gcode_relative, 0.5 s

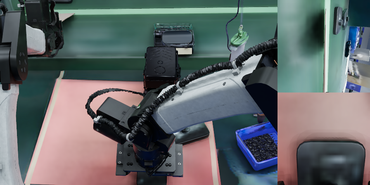R 189 19 21, 28 0 -96, -1 -100 0, 88. L 643 312 78, 91 8 -41, 41 3 91, 3. Camera -249 1 704, 70 5 -71, 4 -100 -4

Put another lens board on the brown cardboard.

T1 G91 G1 X-0.2 Y-0.4 Z-0.5 A0.0 B0.0 C0.0 S87.8
T2 G91 G1 X-1.0 Y-0.6 Z-2.0 A0.1 B0.5 C0.1 S0.0
